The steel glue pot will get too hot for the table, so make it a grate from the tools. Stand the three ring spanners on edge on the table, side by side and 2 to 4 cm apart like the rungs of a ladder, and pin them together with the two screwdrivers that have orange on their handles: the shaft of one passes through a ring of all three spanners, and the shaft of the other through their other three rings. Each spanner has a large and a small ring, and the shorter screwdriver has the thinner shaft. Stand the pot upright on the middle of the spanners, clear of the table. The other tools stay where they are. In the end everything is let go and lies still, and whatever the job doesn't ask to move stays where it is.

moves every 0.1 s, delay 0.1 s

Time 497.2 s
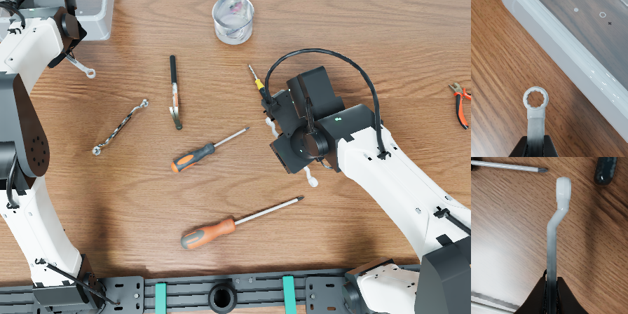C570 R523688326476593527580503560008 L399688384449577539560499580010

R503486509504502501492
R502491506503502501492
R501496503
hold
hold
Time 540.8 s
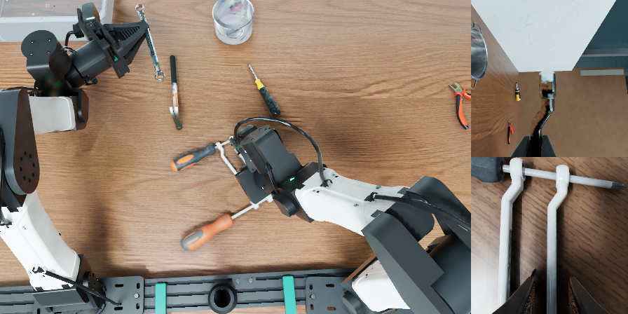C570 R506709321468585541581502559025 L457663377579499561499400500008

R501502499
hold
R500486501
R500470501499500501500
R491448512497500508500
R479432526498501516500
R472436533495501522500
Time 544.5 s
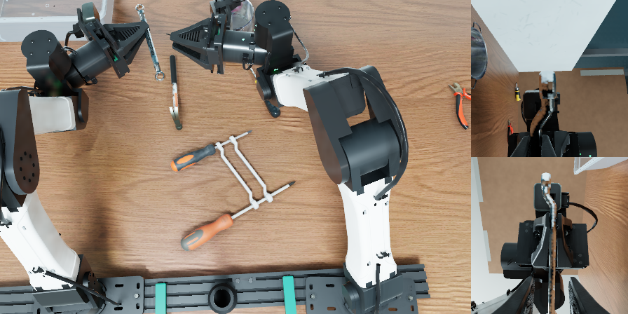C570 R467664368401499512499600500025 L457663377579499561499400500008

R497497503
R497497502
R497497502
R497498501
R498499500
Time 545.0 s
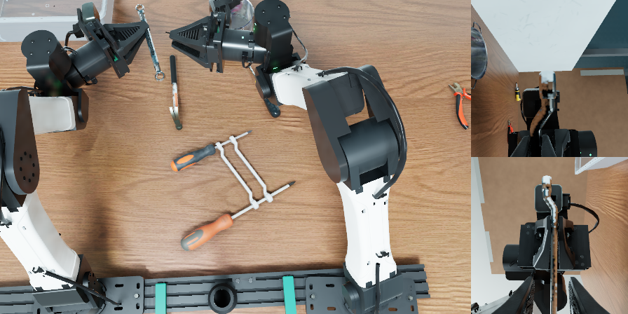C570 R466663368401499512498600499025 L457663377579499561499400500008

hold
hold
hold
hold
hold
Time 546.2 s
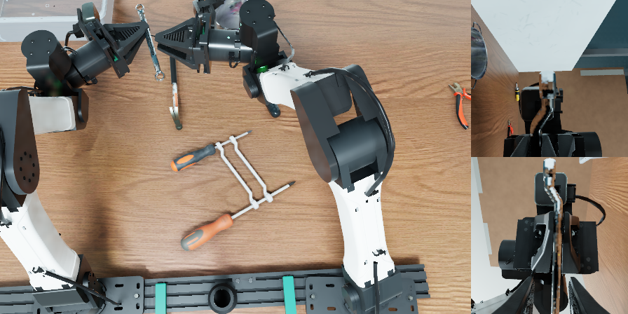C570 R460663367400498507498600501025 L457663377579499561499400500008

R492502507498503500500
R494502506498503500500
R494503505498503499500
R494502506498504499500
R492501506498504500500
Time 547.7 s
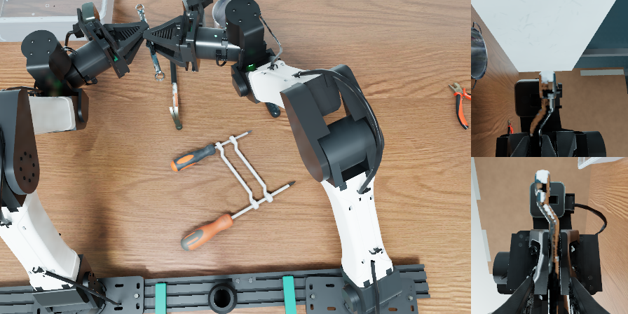C570 R455663369400498509498600499025 L457663377579499561499400500008

hold
hold
R501501499500500500474 L500500501
R501501499500500500474
R501500499500500500492 L500500501500500500525
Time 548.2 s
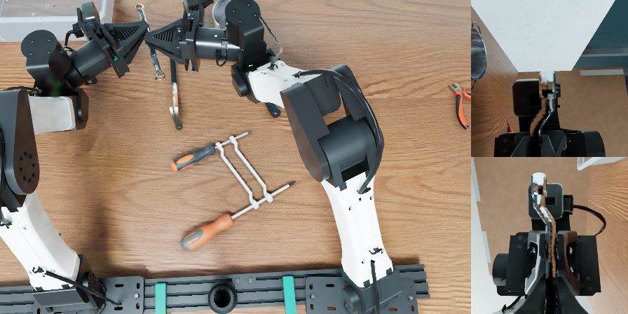C570 R455664369400498510498600499008 L457662377579499561499400499008

R501500499500500500492 L500500501500500500526
R501500499500500500492 L500500501500500500518
L499501500
hold
hold
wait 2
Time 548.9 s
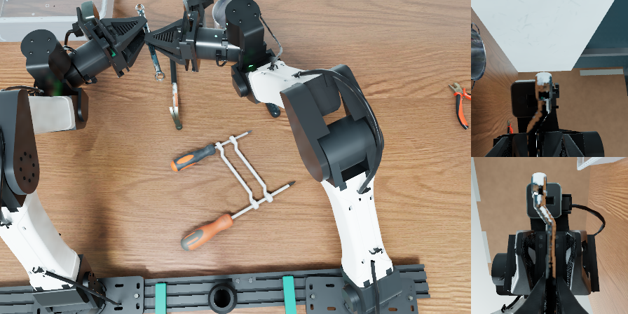C570 R455664369400498510498600499008 L457662377579498561499400499032

hold
hold
R507500496502499496492 L489502492500500502500
R513502492503499491492 L478503483500500505500
R522500484508498486492 L481505484501501512500
R530493481514498484492 L486500490506501519500
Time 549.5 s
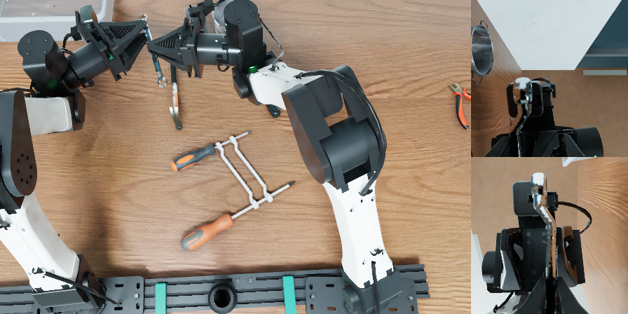C570 R456669366401507509506599492008 L454664375579503561501400504033

R536488482520497483492 L502498499511503524500
R536483482525495484492 L511497509514505527500
R536482482527494483492 L515497517515504529500
R535486482527494482492 L519497520515503529500
R536490483526494481492 L519498522515502530500
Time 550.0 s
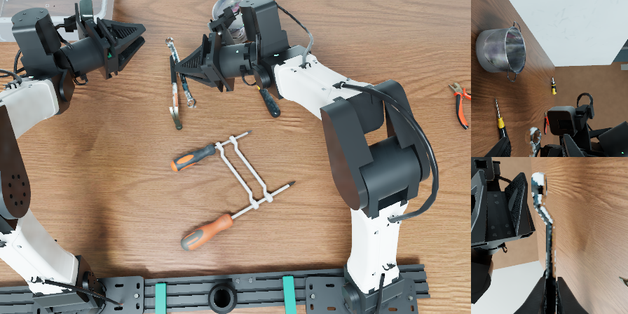C570 R470673357406535506534594497008 L455667376578524557527404505033

R536492484525494481492 L517501523513501529500
R537494484523494480492 L516503524512501529506
R537495484522495480492 L515508525509500529506
R537496484521495479492 L515515525507500529500
R538498484519495478492 L514523526505500529500
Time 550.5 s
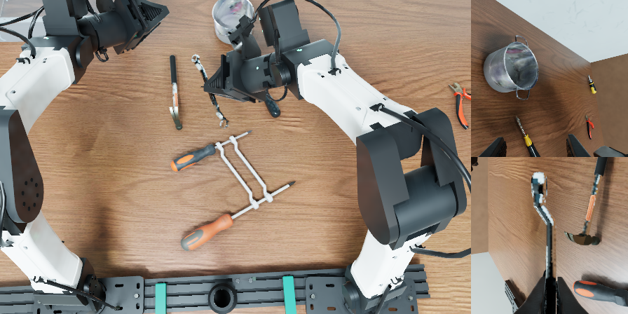C570 R485674347419558509559579516008 L465663383569542558557419491038

R539499484517495478492 L514526525503499529500
R540501483517495477492 L513526525503499529500
R540501483516496477492 L513523525503499528500
R540501482515496477492 L513523526503499528500
R540502482514496476492 L512524525503499529505
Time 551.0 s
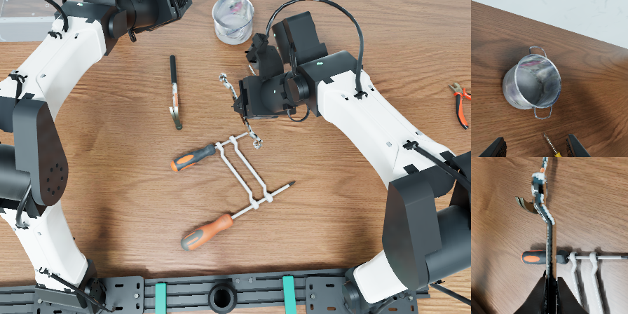C570 R499677339439577517578555530008 L474665392553560560580442486038

R540503481513496476492 L512525524503499529505
R541503481513496475492 L512526523502499529500
R539503481512496476492 L510525523502499529500
R527501487509496482492 L504524517501499522500
R523502488507496484492 L502524515501498520500
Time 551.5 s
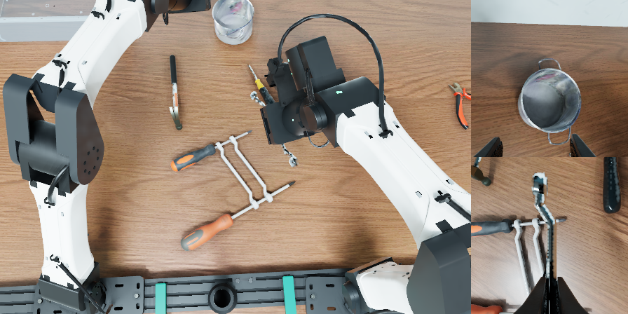C570 R515679332463589527589526537008 L482668400534571562594471482042

R521503488506497485492 L502524514500498519500
R521503486506497486492 L503525514499498518500
R517501489505497489492 L505526510499499515500
R512503493504497491492 L502528507498499512500
R507506496502497494492 L499529505498499510500
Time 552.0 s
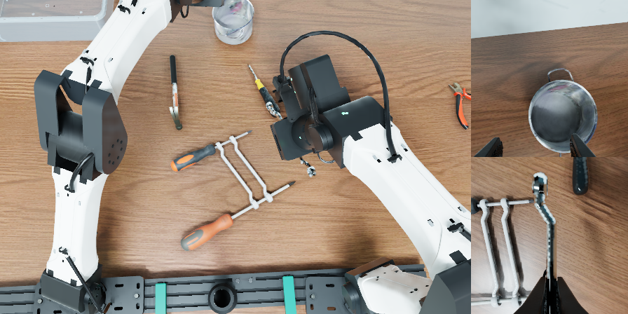C570 R522681328476592533591509540008 L485669404520574565598489482042

R504507497502497495492 L498530504497499508500
R502505499502497497492 L499531503497499507500
R501505499502498497492 L501530503497500506500
R501506499502498497492 L502530503497500506500
R501505499501498497492 L503528503497500505500
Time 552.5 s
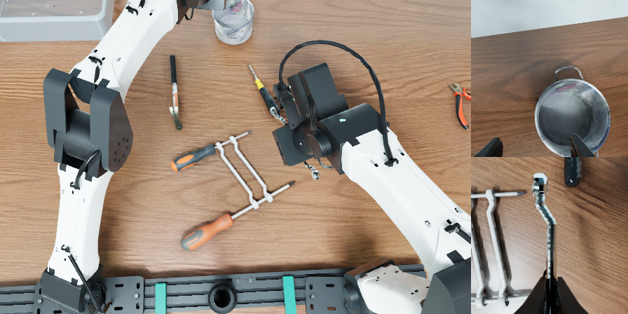C570 R524684327481592534591504541008 L484673405515575565598495482042

R500503498501498498492 L502525503498500505500
L501522502498500504500
R499500498 L501520502498500503500
L500521501497500503500
R499499499 L501521501497500503500
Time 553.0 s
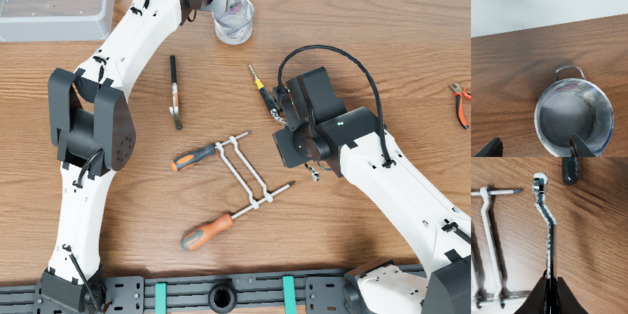C570 R525685327482592534591503541008 L485674406514575565598497482042

R499499499 L500519501498500503500
L501512500
L500503500
L499502499
L499502499
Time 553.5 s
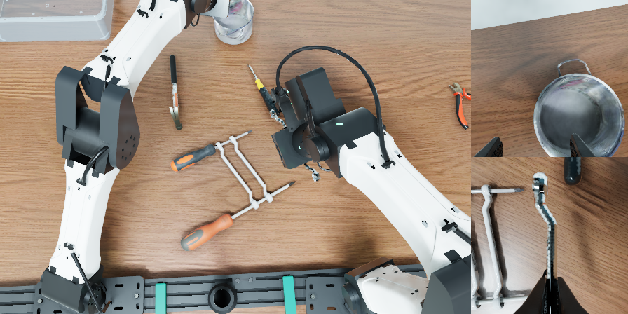C570 R525686327482592534591502542008 L485679406512576563598499482042

L499502499
L499502499
L499502499
L500502499
L499502499
L499502499
L499502499
L499502499
L500502499
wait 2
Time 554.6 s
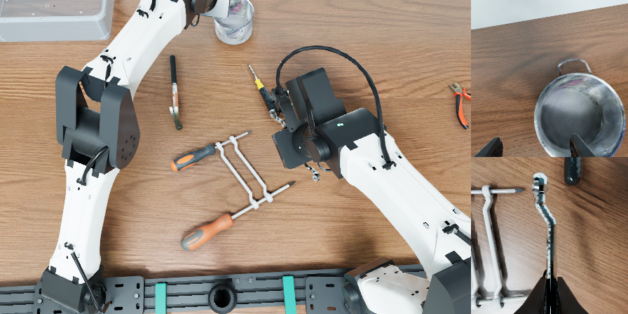C570 R525685327482592535591502542008 L485679406512576563598499482042

hold
R497511506 L500505509
R494522511 L501509518
R493535514498502499492 L503515523
R494543512496502498492 L503516521
R496536509496503498492 L500509516
R499532504496503499492 L499506513
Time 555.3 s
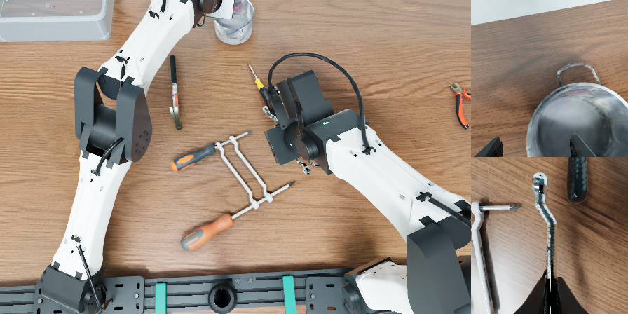C570 R522694333481591537590501543008 L487687411511578562598500481042

R500529502497503500492 L498504512
R501529500497502499492 L498505511502499498500
R502523498496502499492 L498502510502499498500
R502518498497502499492 L498501509503500498500
R501515499498502500492 L498500509503500497500
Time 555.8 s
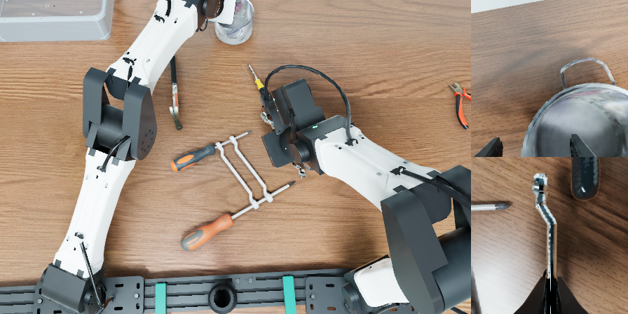C570 R521703334482591536591501542008 L487693413511578561598501481042

R501514499497502500492 L497503506502500498500
R501514497497502499492 L495508502
R501514498497502500492 L496509501
R501515498497502500492 L497507502
R502516498497502500492 L497507502
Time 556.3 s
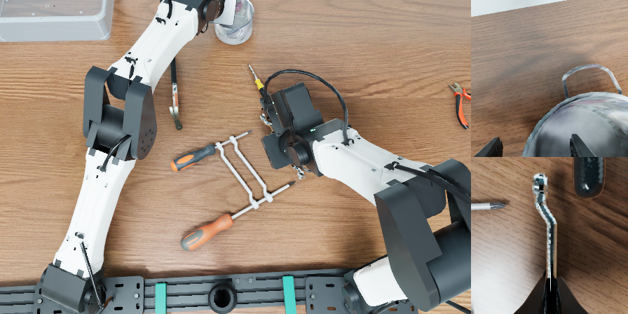C570 R521705334482591537591501542008 L487695414512577563598500482042

R502513498497502500492 L497504502
R502510498497502500492 L496502502
R501508499497502500492 L497499502
R501508499497502500492 L497499502
R501508499498502500492 L497499502
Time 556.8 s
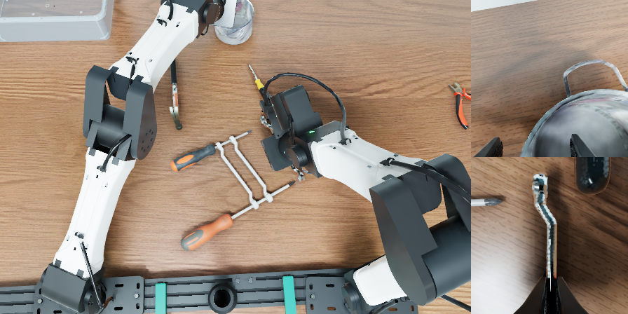C570 R521708334482592536591501542008 L487697414512577563598500482042

R501505500 L497499503
R501502500 L497499502
R501502499 L498499502
hold
hold
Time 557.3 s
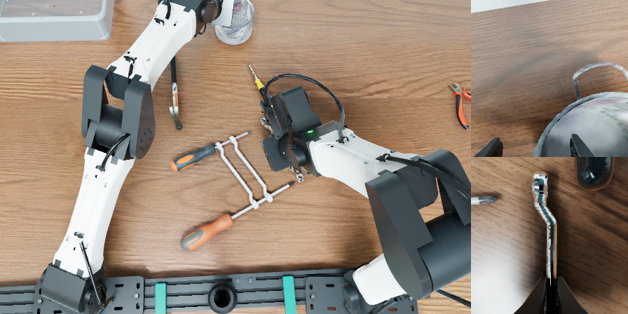C570 R521709334483592535591502541008 L486697415512577563598500482042

hold
hold
hold
R500500500500500500514 L501499500500500500460
R500500500500500500505 L501499500500500500460
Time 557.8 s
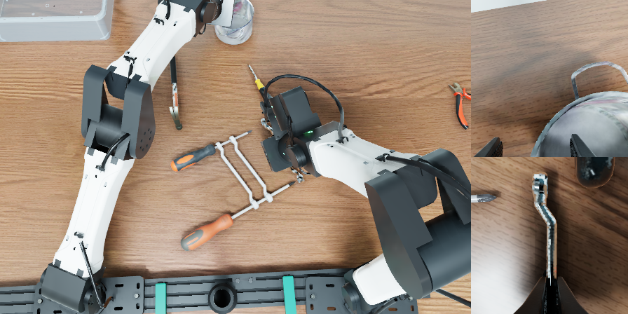C570 R521709333483592535591502541009 L486697415512577563598499482030

L500499501500499500483
R500500500500500500495 L499501499500499501493
L499501499500499500493
L499502499500499501493
L499502499
R500500500500500500488
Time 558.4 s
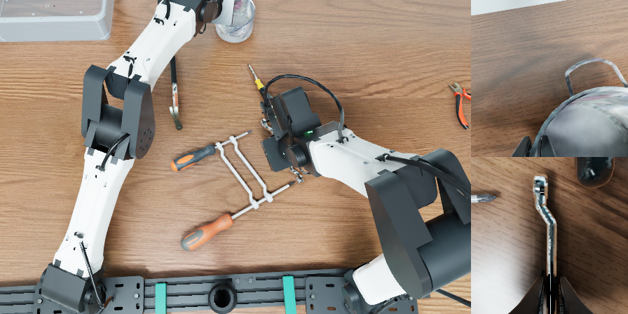C570 R521709333483592535591502541012 L487696415513576563598498481008

R500500500500500500488
R500500500500500500492
R500500500500500500492
R500500500500500500492 L499502499
R497500499 L497491497
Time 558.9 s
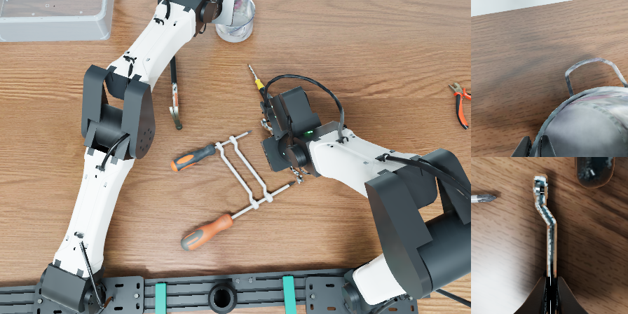C570 R521709333483592535591502541008 L487696415513576563598498481008

R494501497 L496481495
R492501496 L493472489
R492501495 L493463486
R493501495 L494460485
R494501495 L497456489503502498494
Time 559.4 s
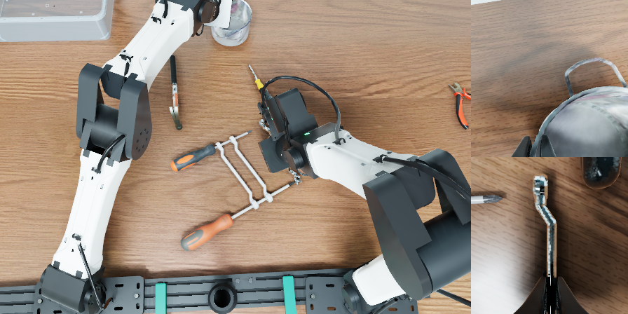C570 R520709333484592536592501540008 L484696411510579561599500484007

R494501495 L499454492504502497494
R494501495 L502456496505502497494
R494501495 L502455499506502497494
R493501494 L502455499506502496494
R492501493 L502454498506502496494
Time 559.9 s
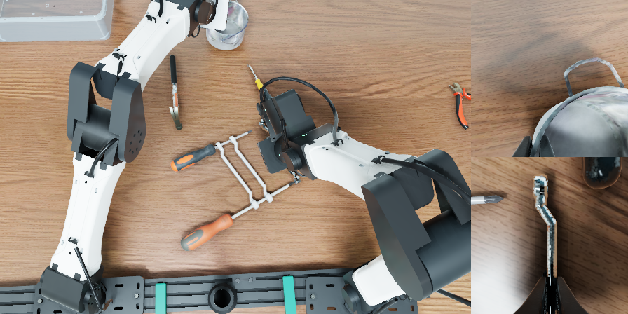C570 R520709333485592536592499539008 L483693408509580559599501484007

R492501493 L503452498506502496494
R493501492 L503451499506502496494
R493501492 L503452499506502496494
R494501492 L503455500506502496494
R494501493 L504457502507502496495
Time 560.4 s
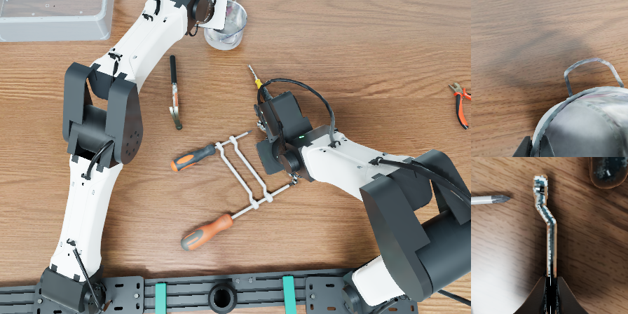C570 R519709332485592537592499539008 L482690406508581558599501484007

R495501493 L504458502507502496495
R495501493 L504459502507502496495
R495501493 L504460502507503496495
R496501494 L505460503507503496495
R496501494 L505463503506502496495
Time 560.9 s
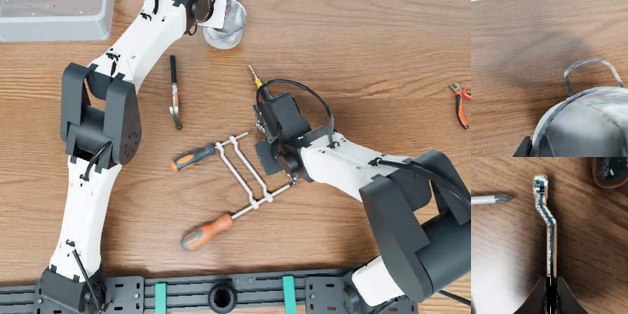C570 R518709332485592537592499539008 L482688406509580559599502484007

R496501494 L504475503504502496495
R497501495 L504488503502502497495
R498501496 L503495502
R498500497 L502496503
R499501497 L500497503
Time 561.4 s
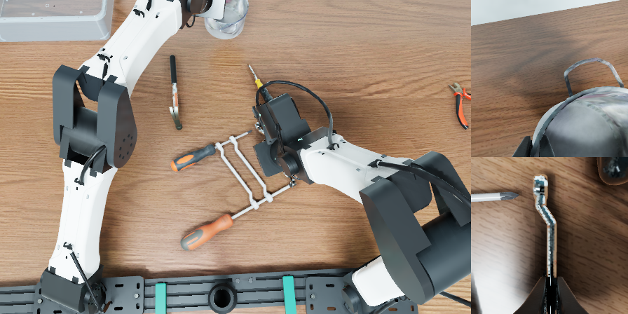C570 R518709331484592537592500540008 L483680406512577562598499482007

R499500498 L499499502
R499500498 L498503500
L498504500
L498504500
L499504500
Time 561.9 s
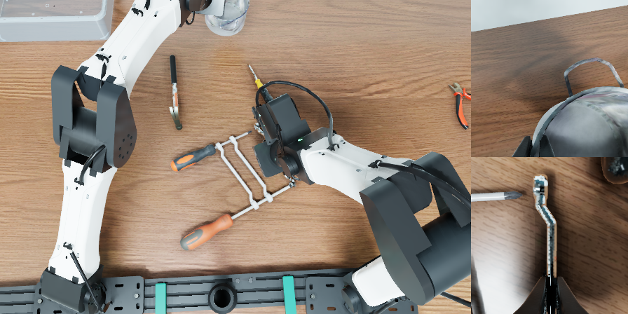C570 R517709331483592536592501540008 L483679407513576563598499482007

L499504500
L500504500
L500504500
L500504499
L500503499
L500503500
L500503499
L500503500
R498500499 L500503500
R496500497 L500503500
R495500495 L500503500
R495501495500500499492 L500503500
R496501496 L500503500
R495501496500499499492 L500503500
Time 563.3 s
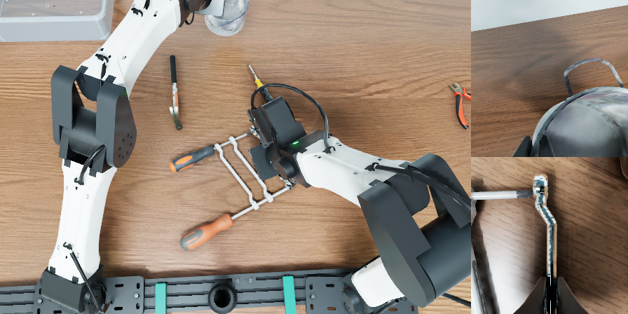C570 R515709329482592535591502541008 L483679407513576563598499482007

R495501496 L500503500
R495501496500498499492 L500503500
R497501498 L500503500
L500503500
L500503500
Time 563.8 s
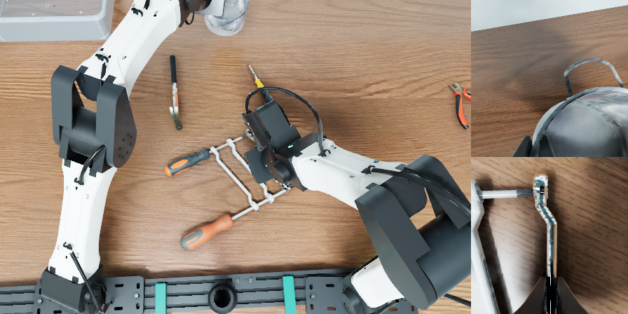C570 R513709328482592535591502542008 L483679407513576563598499482007

L500502500
L500502500
L500502500
L500502500
L500502500
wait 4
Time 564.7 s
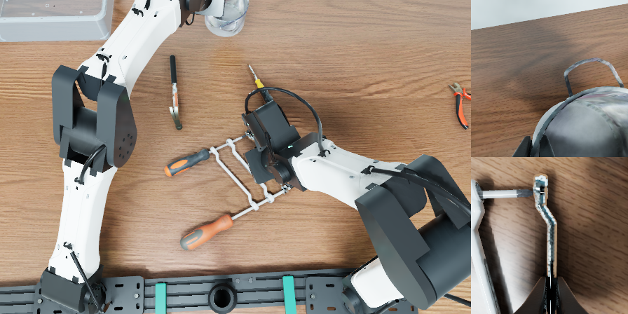C570 R513709328482592535590502543008 L483679407513577563598499482007

hold
R502500501500499500492
R504499502500497500492
R506498503500496500492
R507497503500495500492
R506497502500496500492
R504497502
R504497503
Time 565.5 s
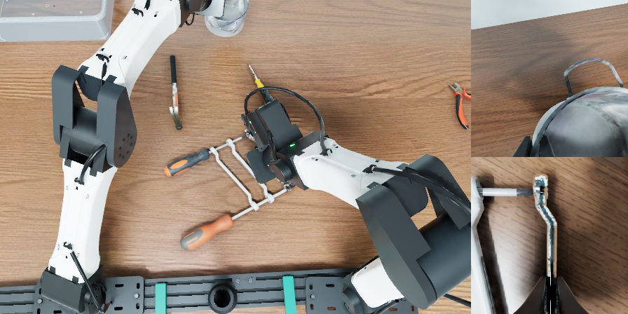C570 R513709328481592534588500547008 L483679407513577563598499482007

R503497502
R504497502
R503497502
R503497502
R503497502
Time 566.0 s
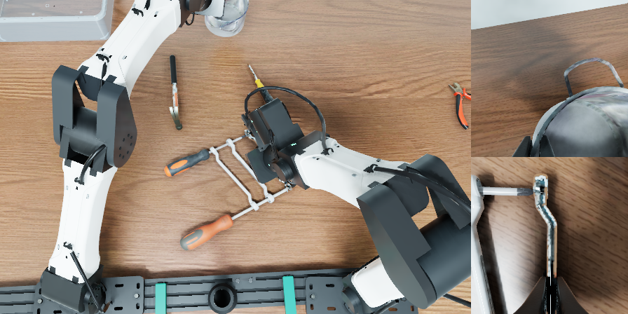C570 R513709328480592534588501548008 L483679407513577563598499482007

R502497502
R502497502
R502497502
R502498502
R501498502
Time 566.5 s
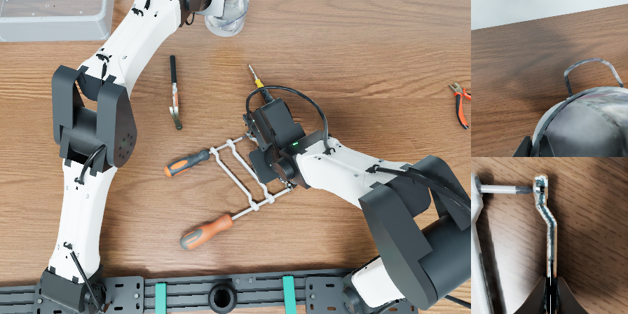C570 R514709328480592533588502548008 L483679407513577563598499482007

R501498502
R500498502
R500498502
R500499502
R500499502
R500499502
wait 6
R500499500
R500499499
hold
hold
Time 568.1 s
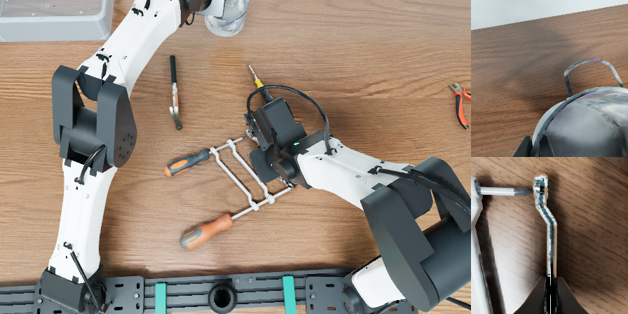C570 R514708328480592533588502548008 L483679407513577563598499482007

hold
hold
hold
hold
hold
